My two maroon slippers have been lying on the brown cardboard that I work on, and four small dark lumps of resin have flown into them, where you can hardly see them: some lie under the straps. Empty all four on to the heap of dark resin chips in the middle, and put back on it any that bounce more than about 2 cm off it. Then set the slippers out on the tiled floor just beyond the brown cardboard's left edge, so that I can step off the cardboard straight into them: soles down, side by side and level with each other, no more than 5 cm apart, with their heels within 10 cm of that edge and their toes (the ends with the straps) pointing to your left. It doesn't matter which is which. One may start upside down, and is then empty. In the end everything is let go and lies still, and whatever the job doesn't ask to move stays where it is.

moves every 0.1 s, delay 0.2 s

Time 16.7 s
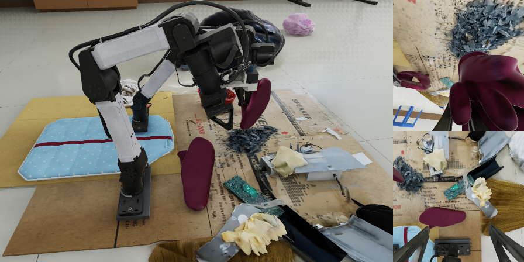C533 R522596411542591505508502400092 L547630488498594467597510521018

L498501499
L499501500
L498502500
L499502501
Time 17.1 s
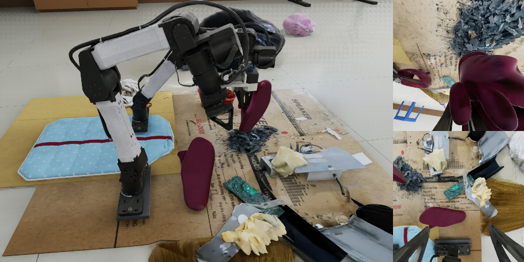C533 R522596411542591505508502400092 L547630487497593464597511521018

L499502501
hold
hold
L501493514504501497490
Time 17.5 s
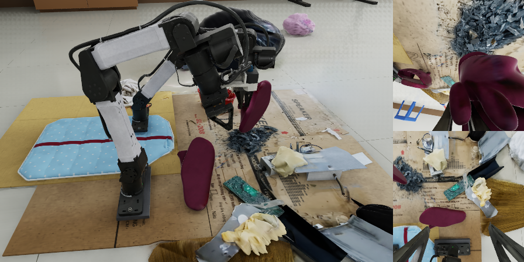C533 R522596411542591505508502400092 L546630487496593464597512521018

L502486527506501494490
L504479539509501490490
L504478532508502489490
L503475534510503488490
L503474538511504487490
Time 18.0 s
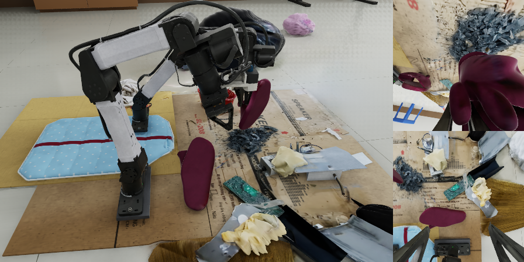C533 R522596411542591505508502400092 L548630496498595469597509522018

L504476544513504487490
L503479537512503489490
L504483537513503490490
L506487540514504490490
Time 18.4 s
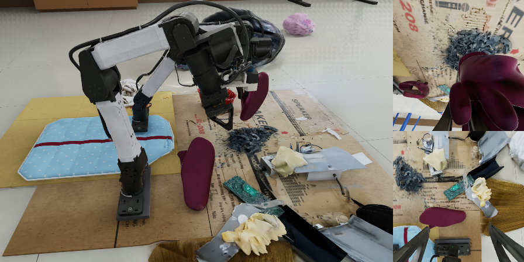C533 R522596411542591505508502400092 L549627507504597476598501521018

L508489545515504490490
L506487538513503491490
L505487539513503492490
L506489540514504492490
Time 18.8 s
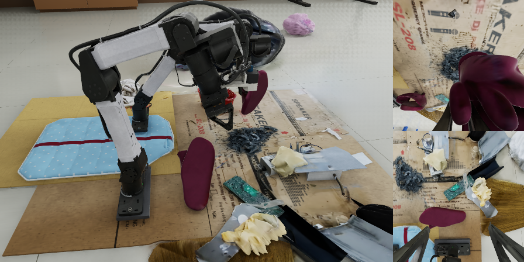C533 R522596411542591505508502400092 L551629518507599485598496519018

L507490545515505492490
L504489538513503493490
L503489539514504494490
L503490541514504495490
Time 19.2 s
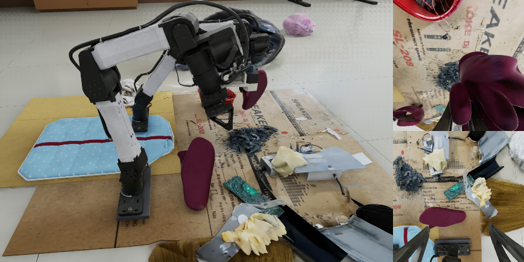C533 R522596411542591505508502400092 L553631529510599493598491516018

L504490547515504495490
L503490539513503496490
L502492539514504497490
L503494542514504498490
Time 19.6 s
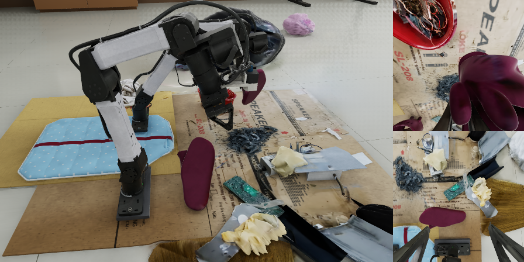C533 R522596411542591505508502400092 L553631540512599502598488513018

L503497547515504499490
L502497540513503499490
L503498541514503500490
L502499543514504501490
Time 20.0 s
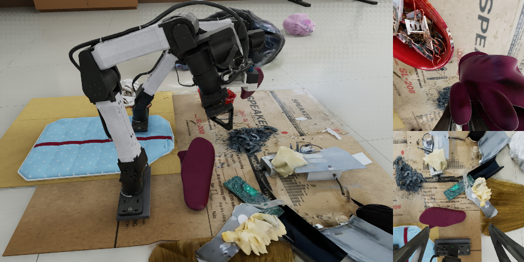C533 R522596411542591505508502400092 L553631552513599510599487509018

L502501549515504502490
L503497541513503501490
L502494542514503501490
L501492544514503501490
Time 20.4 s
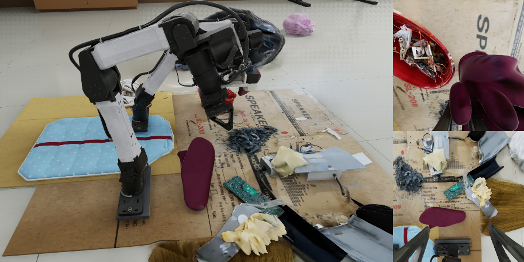C533 R522596411542591505508502400092 L552634563509598516599490506018

L499494549515504501490
L499494542513502501490
L496495542514502503490
L495497543514503504490
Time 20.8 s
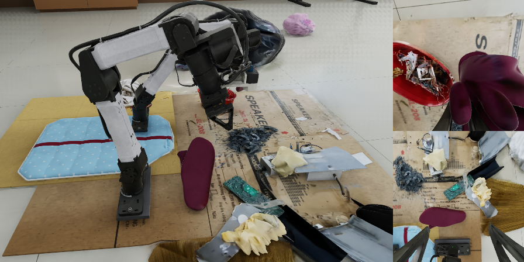C533 R522596411542591505508502400092 L551635574508597524599491503018

L495497548515503504490
L497494541513502503490
L494494542514501504490
L493494544515502504490
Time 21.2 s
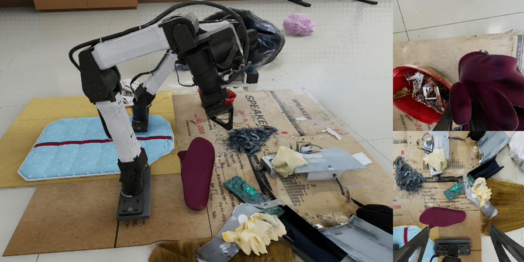C533 R522596411542591505508502400092 L548637585504595530600495501018

L491495549516502505490
L491495539514501505490
L488499539514501507490
L487501542514501508490
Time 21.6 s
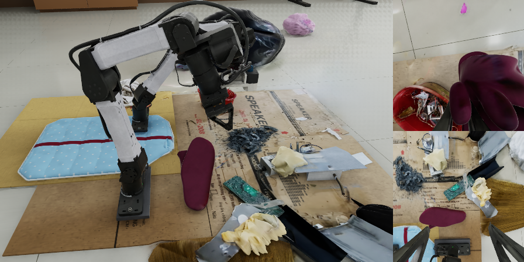C533 R522596411542591505508502400092 L545637597502592539600498500018

L483504545515501510490
L484504537512500509490
L482504537513499510490
L483504539514500510490
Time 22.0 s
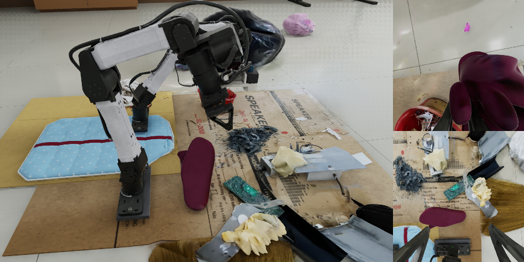C533 R522596411542591505508502400092 L542639608499588547600502499018

L481505544515500511490
L481504535512499511490
L478504536512498511490
L479503538513499511490
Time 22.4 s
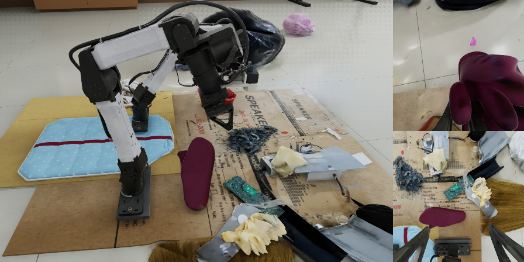C533 R522596411542591505508502400092 L538642618494584554600507499018

L477504543514499512490
L479502533512499511490
L477503533512498512490
L477503534513498512490
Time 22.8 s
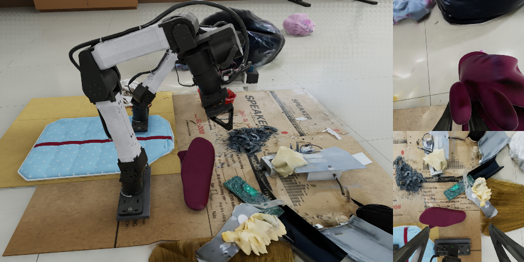C533 R522596411542591505508502400092 L533644629490578562599512501018

L475503539514498513490
L475503530510497513490
L472504529510496514490
L473503532512496513490
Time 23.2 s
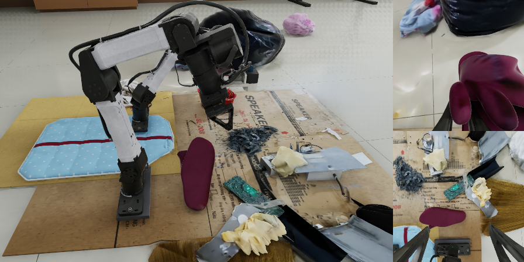C533 R522596411542591505508502400092 L528647639484572568598519503018

L470504535513496514490
L473503526510496513490
L470507524509495514490
L472509524509495514490
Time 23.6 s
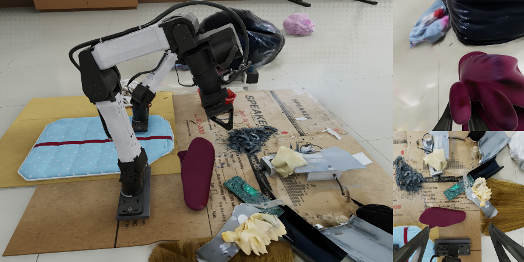C533 R522596411542591505508502400092 L521650649478564574597525506018

L471511523509495514490
L473510518507495513490
L478511511506496511490
L486510507505496508490
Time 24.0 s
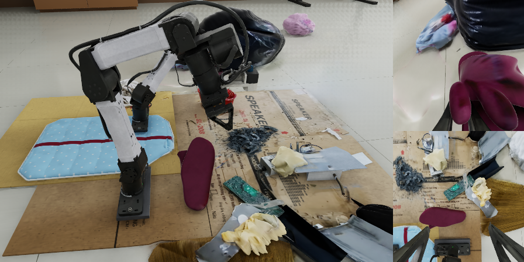C533 R522596411542591505508502400092 L515655656472558577594532510018

L490510504504497507490
L491510504504496506490
L491506503505496505490
L492504503505496505490
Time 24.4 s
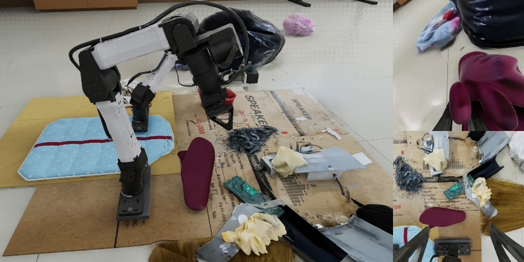C533 R522596411542591505508502400092 L513660657470556577593535510018

L492502503505496504490
L492503503504496504490
L492502502504496504490
L492502503504496504490
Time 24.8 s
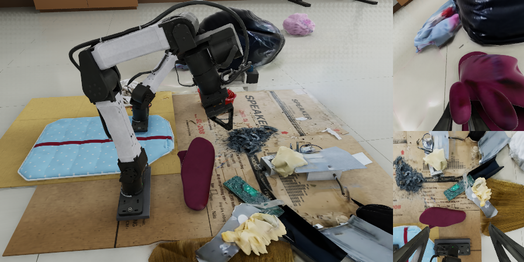C533 R522596411542591505508502400092 L513663657470555578593536510018

L493503502504497504490
L493502502504497504490
L492502501503497504490
L492501501503497504490
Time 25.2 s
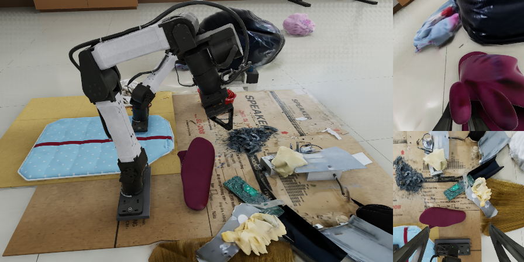C533 R522596411542591505508502400092 L513663657470554578593535511018

L493501501502497504490
L493501501502497504490
L493501501502497504490
L494501501502497504490
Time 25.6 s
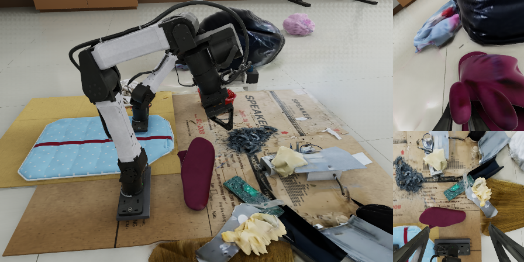C533 R522596411542591505508502400092 L513663658469554579593536512018

L495500501502498503490
L496501501
L497501501
L499502500
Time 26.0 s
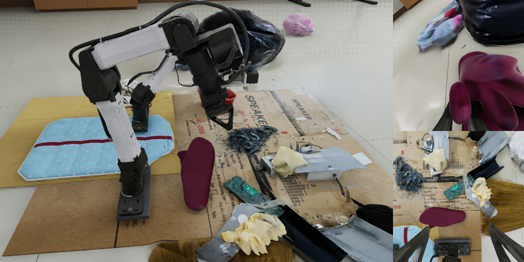C533 R522596411542591505508502400092 L512663658467552579592538514018

hold
hold
hold
hold
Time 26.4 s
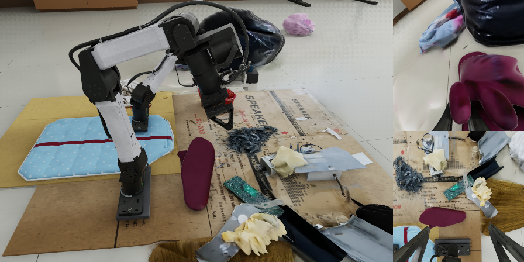C533 R522596411542591505508502400092 L511663658466551579591539515018

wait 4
L500500500499500500517
L500498499499500500517
L500498500499500499513
L502492501
L503489501
L503489501
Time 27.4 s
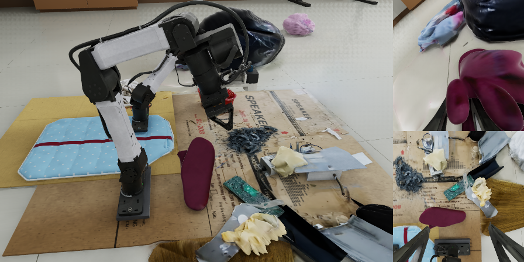C533 R522596411542591505508502400092 L511665658465551578590540514033

L503489501
L503489501
L503489501
L503489502
L503489502
L503490502
L503490502
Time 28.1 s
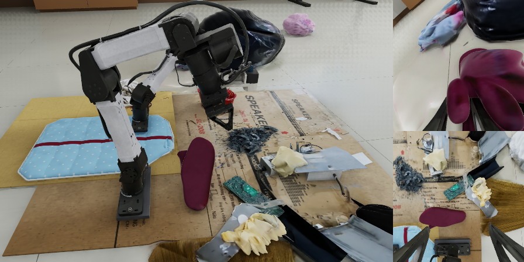C533 R522596411542591505508502400092 L510665657464552578590541515033

L503490502
L503491502
L504490502
L503491502
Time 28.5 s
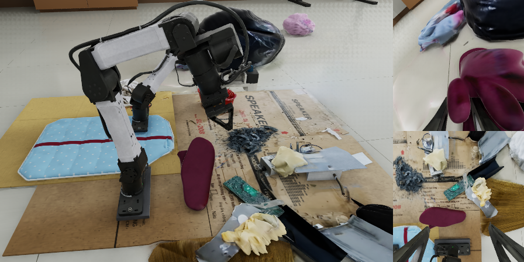C533 R522596411542591505508502400092 L510665657465552578590540514033

L502491502
L502493501
L501496501
hold
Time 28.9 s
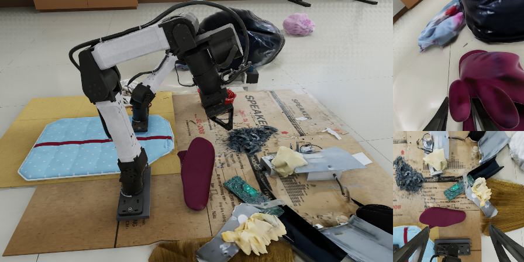C533 R522596411542591505508502400092 L511663658466552578591539514033

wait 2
L502497496
L504495493
L506491486
L507489480
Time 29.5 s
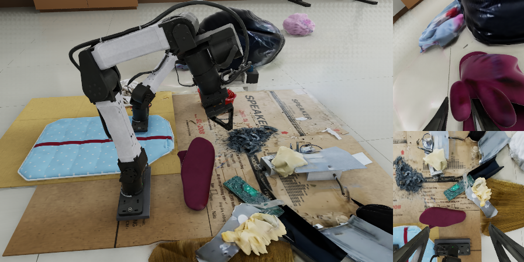C533 R522596411542591505508502400092 L511662658466552578591538515033

L512486471
L513486464
L510488459496502500500
L507489457493504498500
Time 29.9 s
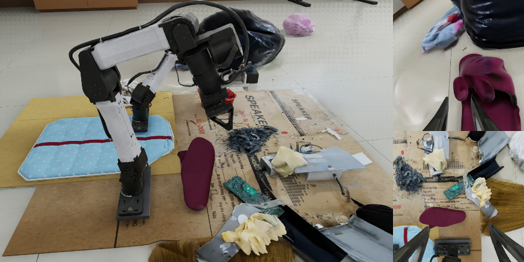C533 R522596411542591505508502400092 L515655652468552579592536514033

L503492462491505497500
L503494461488508493500
L503500456484511491500
L503508465485510494500
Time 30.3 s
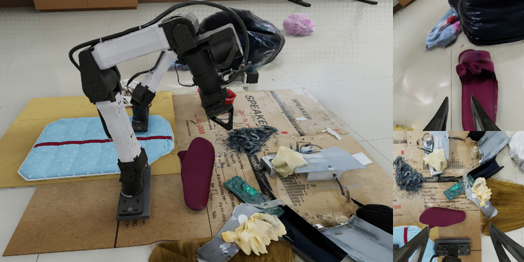C533 R522596411542591505508502400092 L517646641474558578595531508033

L505508463484511493500
L503511457481513493500
L502510448479515492500
L505504447479517489500
